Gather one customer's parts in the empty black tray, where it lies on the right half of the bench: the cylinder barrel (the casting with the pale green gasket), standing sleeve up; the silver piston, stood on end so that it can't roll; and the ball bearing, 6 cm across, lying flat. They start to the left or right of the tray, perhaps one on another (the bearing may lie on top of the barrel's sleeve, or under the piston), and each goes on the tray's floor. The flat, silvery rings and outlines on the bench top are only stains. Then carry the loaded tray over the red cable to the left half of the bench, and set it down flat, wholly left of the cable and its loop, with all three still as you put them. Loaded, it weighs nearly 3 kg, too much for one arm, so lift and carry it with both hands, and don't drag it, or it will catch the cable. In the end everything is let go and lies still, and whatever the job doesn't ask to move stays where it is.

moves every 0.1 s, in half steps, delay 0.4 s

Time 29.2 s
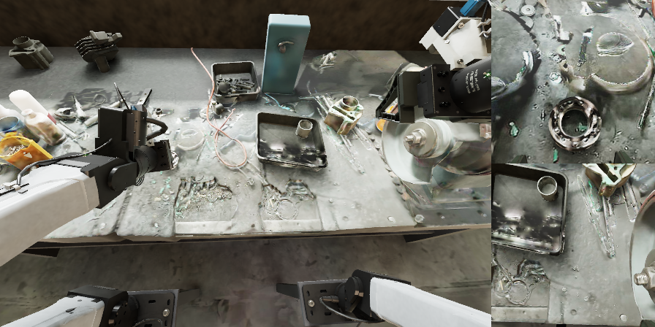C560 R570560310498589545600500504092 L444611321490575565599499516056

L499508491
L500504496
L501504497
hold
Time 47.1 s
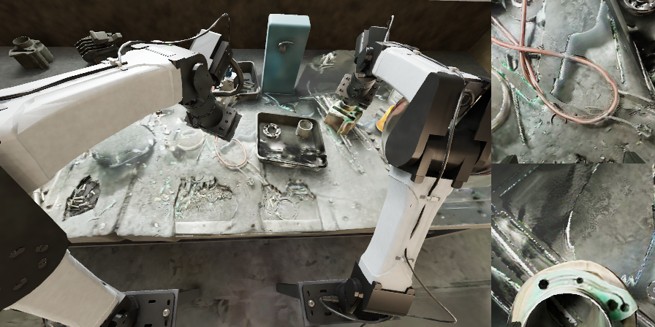C560 R592615377532586540583494445055 L486601333516593534591499459067

hold
R503470505503500498490
R506442510507500496490
R509402518514500492490
R512362528523500488490
R517332536530500484490
R519334542535500484490
R520336544539502483490
R522338545542502484490
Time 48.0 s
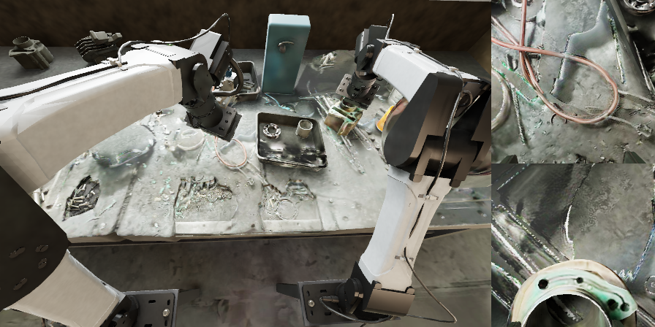C560 R592615375531588536583493445055 L486601333516593534591499459067

R521338543542502484490
R520338541542502484490
R520338541542502484490
R520344537540504485490
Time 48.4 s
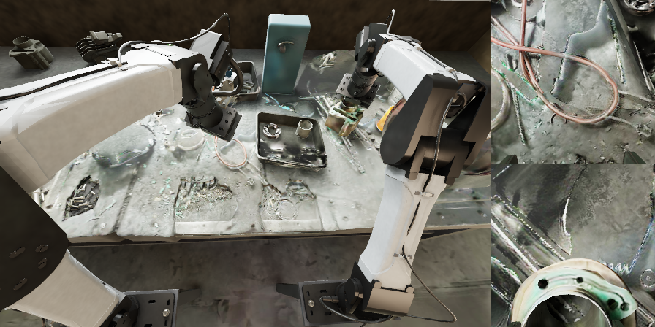C560 R592614375531589533584491447055 L486601333516593534591499459067

R517358532537504487490
R515340526534504487490
R509360515529502490490
R508388509524502493490
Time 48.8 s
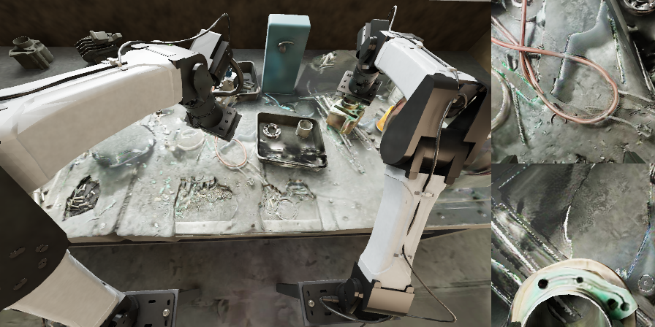C560 R593611378533587537584491446055 L486601333516593534591499459067

R504426502517500497490
R499446498511500498490
R496450498509500499490
R496450498510500501490
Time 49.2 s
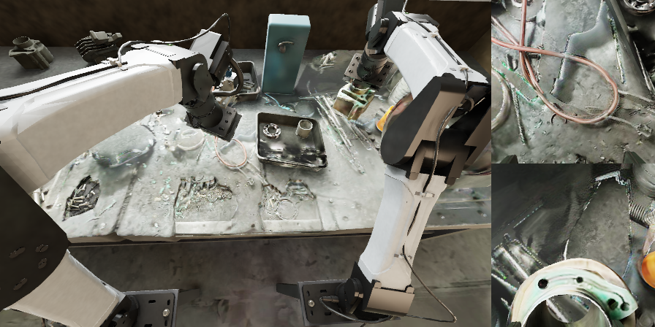C560 R595597382538581545583492444055 L486601333516593534591499459067

R498450501512500500490
R499452503512500500490
R498458501512500500490
R499468503509500499490
